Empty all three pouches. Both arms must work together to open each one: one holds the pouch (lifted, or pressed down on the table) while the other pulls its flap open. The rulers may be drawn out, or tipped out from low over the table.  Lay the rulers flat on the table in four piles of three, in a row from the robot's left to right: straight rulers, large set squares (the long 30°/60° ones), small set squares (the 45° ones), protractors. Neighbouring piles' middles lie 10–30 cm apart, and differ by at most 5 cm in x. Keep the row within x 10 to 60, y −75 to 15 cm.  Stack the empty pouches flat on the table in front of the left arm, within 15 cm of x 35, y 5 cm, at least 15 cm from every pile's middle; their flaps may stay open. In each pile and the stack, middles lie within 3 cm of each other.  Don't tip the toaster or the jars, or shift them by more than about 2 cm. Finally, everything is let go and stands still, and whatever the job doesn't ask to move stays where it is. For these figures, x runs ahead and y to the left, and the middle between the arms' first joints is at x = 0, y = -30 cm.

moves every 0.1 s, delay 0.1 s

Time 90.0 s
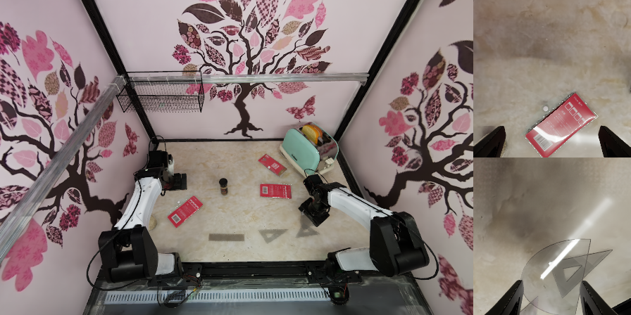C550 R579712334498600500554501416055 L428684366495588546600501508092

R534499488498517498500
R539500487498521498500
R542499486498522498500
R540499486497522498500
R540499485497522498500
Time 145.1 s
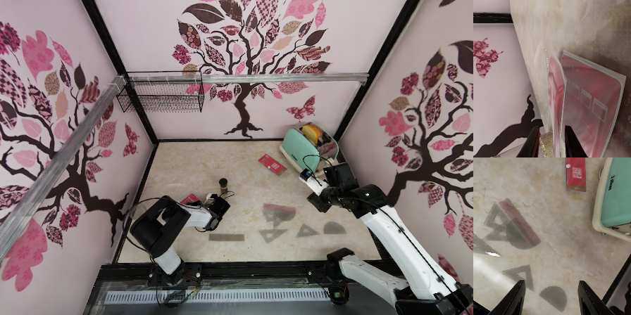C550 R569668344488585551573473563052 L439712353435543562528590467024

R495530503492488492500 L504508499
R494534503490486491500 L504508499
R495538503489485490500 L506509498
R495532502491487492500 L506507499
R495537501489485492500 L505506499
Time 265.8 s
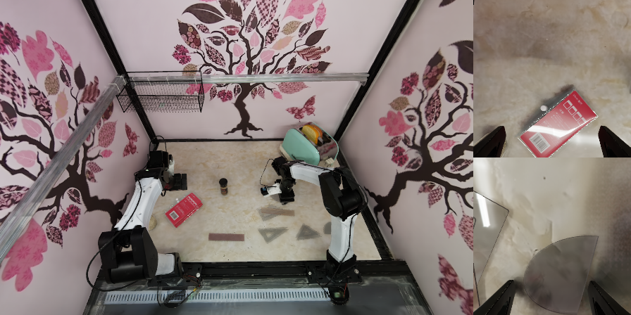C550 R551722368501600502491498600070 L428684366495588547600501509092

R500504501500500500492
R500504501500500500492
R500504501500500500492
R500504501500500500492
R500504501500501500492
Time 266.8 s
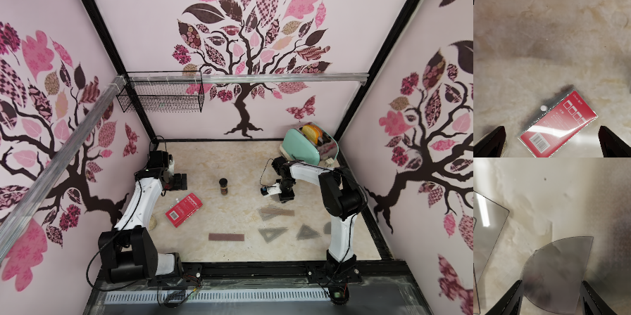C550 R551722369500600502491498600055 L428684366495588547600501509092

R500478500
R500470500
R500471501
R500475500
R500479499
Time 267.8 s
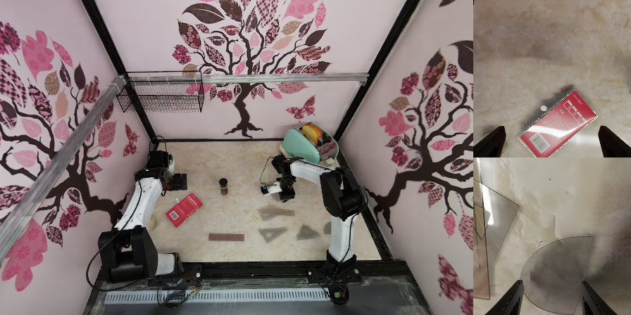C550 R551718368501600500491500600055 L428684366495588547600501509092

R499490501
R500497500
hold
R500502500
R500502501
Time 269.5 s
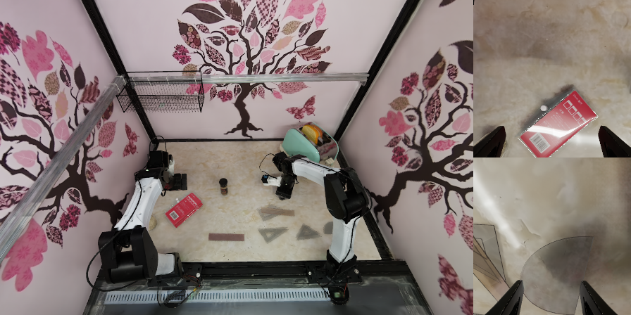C550 R552715369501600501549498587055 L428684366495588547600501509092

R500502501499584501500
R501503499499584501500
R501503499499584501500
R500503499499585501500
R500503499499585501500
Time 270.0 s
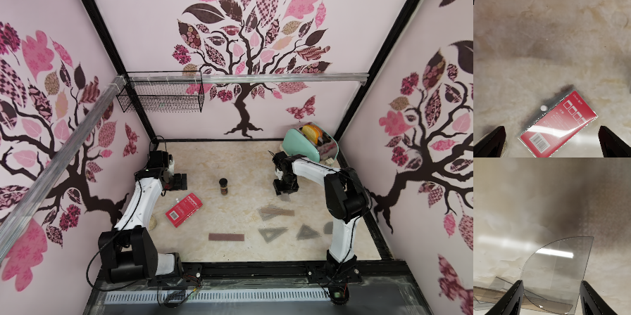C550 R554714369502600501599498517055 L428684366495588547600501509092

R500503499499585501500
R510503492499564500500
R519502486499544500500
R529501477499528500500
R536496476501520500500
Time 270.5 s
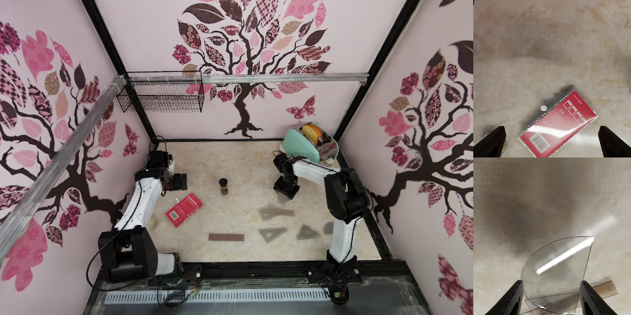C550 R557716364501600496574497433055 L428684366495588547600501509092

R538493478503516500500
R537494478503514500500
R537496476502512500500
R537498475502512500500
R537498475502512499500
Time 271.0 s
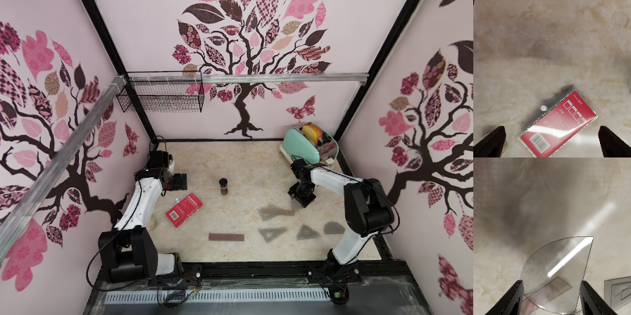C550 R572713353500600497558497419055 L428684366495588547600501509092

R537498475502513499500
R533498477501513499500
R534499476501515499500
R535500474500517499500
R529501476499515499500
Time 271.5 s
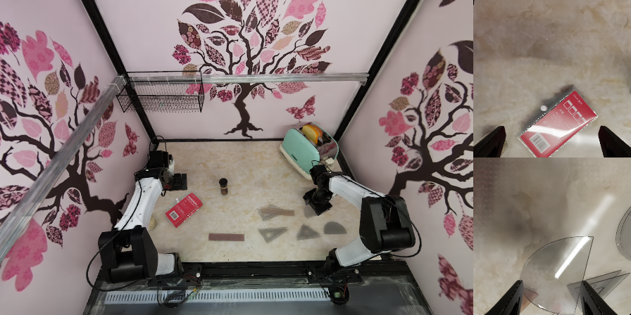C550 R586712344499600499541499409055 L428684366495588547600501509092

R529500475499516499500
R530500472499517499500
R528501473498515499500
R529501471497516499500
R528502471497516500500
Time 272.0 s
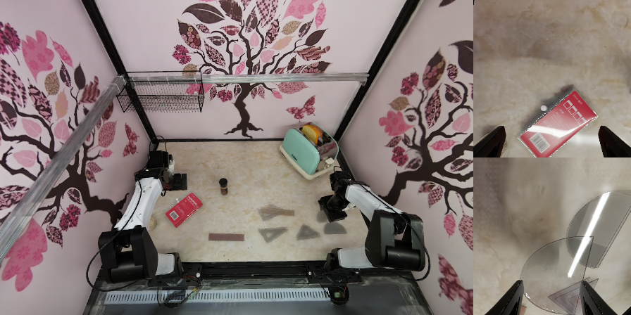C550 R598711336499600501519501402055 L428684366495588547600501509092

R525503472497515500500
R520508474497512500500
R515513479497508500500
R510514483497504500500
R507515490
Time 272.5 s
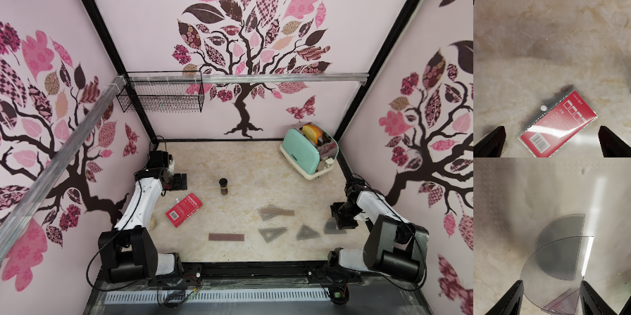C550 R607712327498600499499499400055 L428684366495588547600501509092

R503516496
R502518497
R502517497
R502513498
R502512498
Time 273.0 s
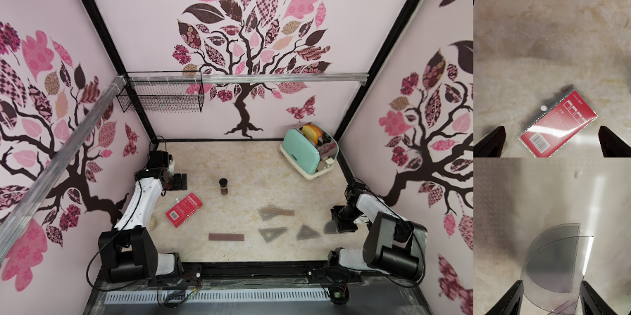C550 R607716326498600499498499400055 L428684366495588547600501509092

R502513497
R501512495
R501512495
R501512496
R501511495
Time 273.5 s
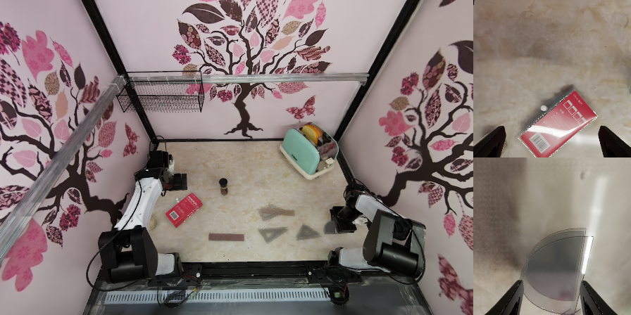C550 R608718327498600500498499400055 L428684366495588547600501509092

R501509495
R501506495499499499514
R501506495499499499514
R500506494498499499509
R500505494
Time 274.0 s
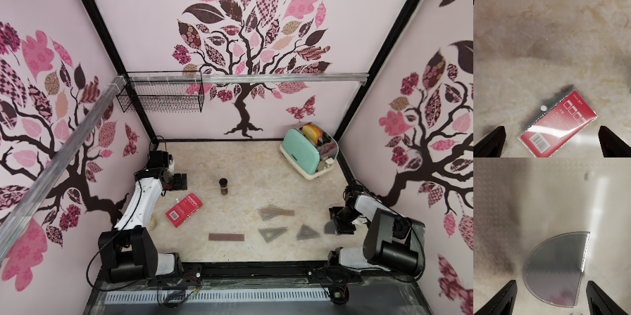C550 R608720327499600500498500400068 L428684366495588547600501509092

R501504495
R501503497
R502502498
R501501498
hold
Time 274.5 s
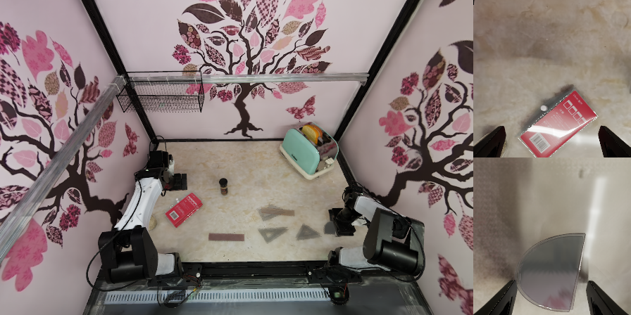C550 R608721326499600499499499400068 L428684366495588547600501509092

hold
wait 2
R500492500
R500484500
R495472502500498501495
R491461506501495500495
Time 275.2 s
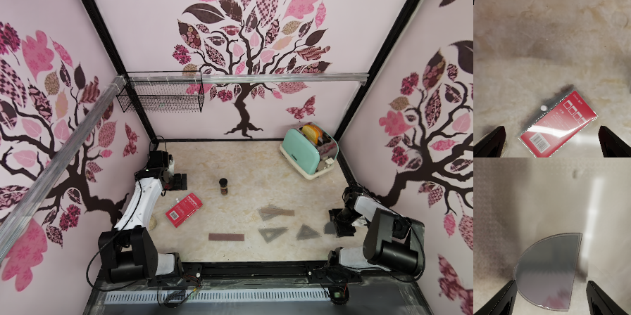C550 R608720325499600497499497400067 L428684366495588547600501509092

R479468509501488500492
R467480508500482501492
R460492506498479501492
R461494508499480501492
R462494512500480501492
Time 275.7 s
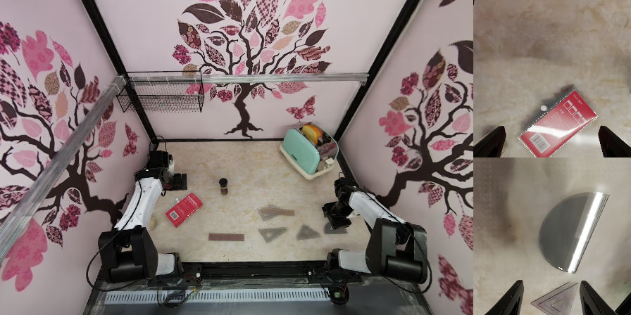C550 R598713329500600498521498402054 L428684366495588547600501509092

R462494514500481501492
R461495516500480501492
R460495516501480501492
R459495517501481501492
R457495519502483501492
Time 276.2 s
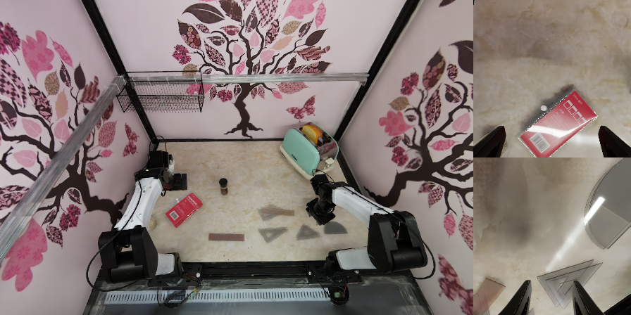C550 R582713333501600496550496414039 L428684366495588547600501509092

R465495518503487502492
R464495519503489502492
R461495519502489502492
R458495520502488502492
R458496518502488502492
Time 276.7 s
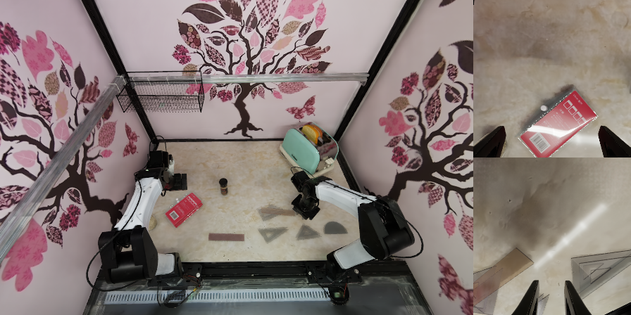C550 R568713339502600496568496427024 L428684366495588547600501509092

R463495516502490502492
R467495514502491502492
R471496513502493502495
R477496510501494502500
R480496509501495502500
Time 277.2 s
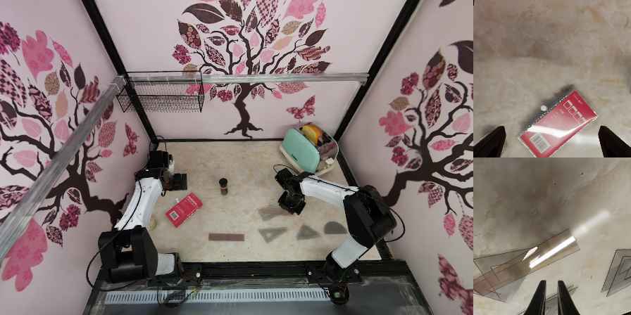C550 R556713343502600497577497437012 L428684366495588547600501509092

R482496508501496502500
R484496507501496502500
R484496506501496501500
R485496506501496501500
R485496506501496501500
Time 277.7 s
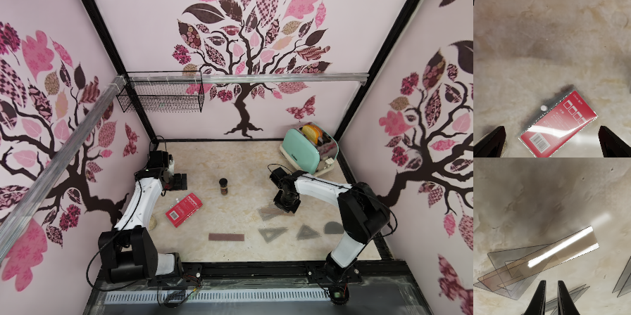C550 R551713346502600498581497441012 L428684366495588547600501509092

R488496506500497501500
R491496505500474501500
R493496503500451501500
R495496502500433500500
R495496501500423500500
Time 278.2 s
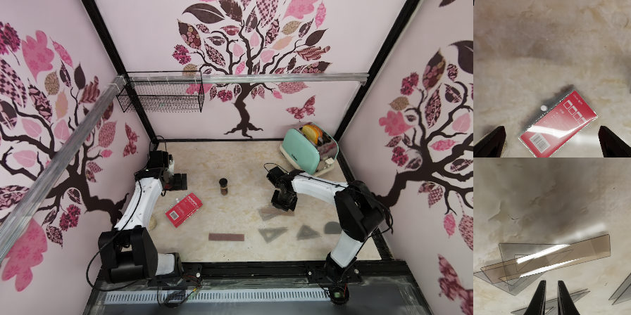C550 R549713347502600499590498457012 L428684366495588547600501509092

R495496501500419500500
R495496501500416500500
R495496501500415500500
R495496501500414500500
R494496501499414500500
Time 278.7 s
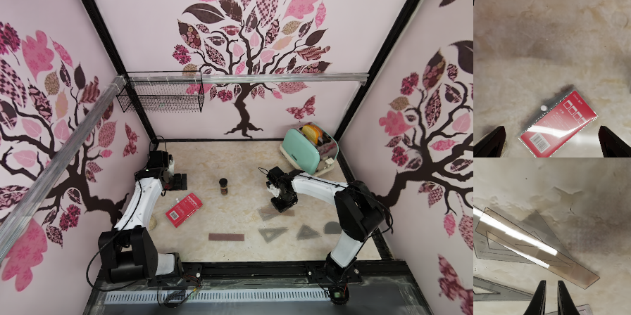C550 R547713349503600501583497556012 L428684366495588547600501509092

R494496501499414501500
R494496501499437501500
R494496500499461501500
R493496500499480502500
R493496500499489502500
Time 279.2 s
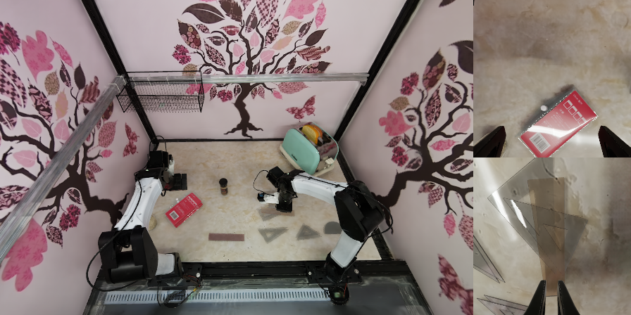C550 R546713349503600503519497598012 L428684366495588547600501509092

R493496500499494502500
R493496500499496502500
R494497499
R496499498
R498500497
